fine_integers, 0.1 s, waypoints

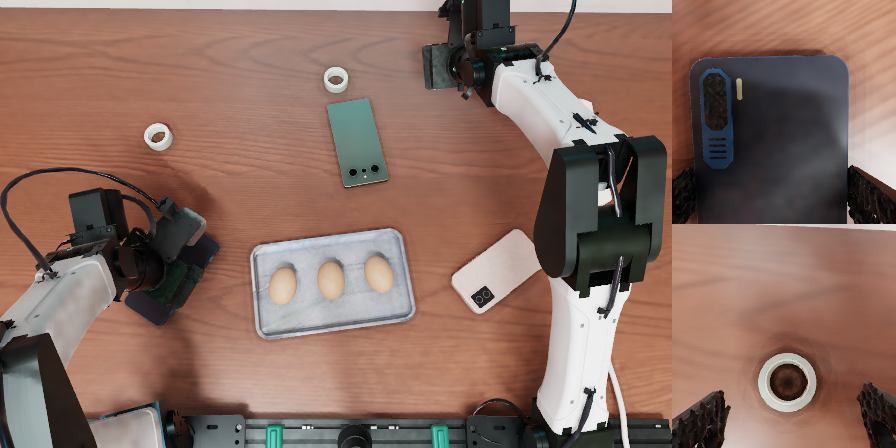R 599 -160 73, 62 9 -78, 15 -99 0, 69. L 257 279 15, 28 -18 -94, -54 -84 0, 75. Camera 64 35 785, 32 -1 -95, 0 -100 1
59886,-16019,7308,-29101,-2180,-10349,6906,25666,27947,1525,28880,-8370,4861,7521

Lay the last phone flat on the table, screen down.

60553,-15829,5604,-29109,-2171,-10300,6885,25539,27851,1496,28835,-8198,4852,6974
